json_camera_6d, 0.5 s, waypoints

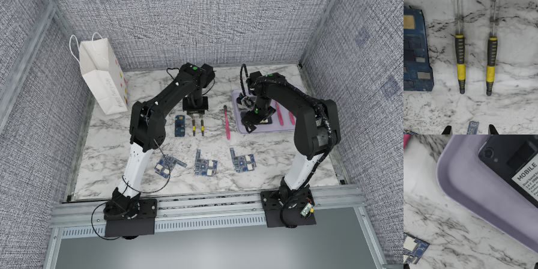R 232 -44 934, 4 52 85, 75 -58 32, 92. L -25 -82 945, 1 50 87, 100 -4 1, 26. Camera 902, -2 -48 -88
{"right": {"position": [0.232, -0.044, 0.934], "rotation": [-0.662, -0.626, 0.413, 0.749, -0.578, 0.323], "gripper": 0.092}, "left": {"position": [-0.025, -0.082, 0.945], "rotation": [-0.035, -0.865, 0.500, 0.999, -0.036, 0.009], "gripper": 0.026}}

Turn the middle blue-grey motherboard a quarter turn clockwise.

{"right": {"position": [0.093, 0.043, 0.895], "rotation": [-0.937, -0.288, 0.197, 0.347, -0.825, 0.446], "gripper": 0.092}, "left": {"position": [-0.029, -0.086, 0.930], "rotation": [-0.024, -0.872, 0.489, 1.000, -0.027, 0.002], "gripper": 0.027}}
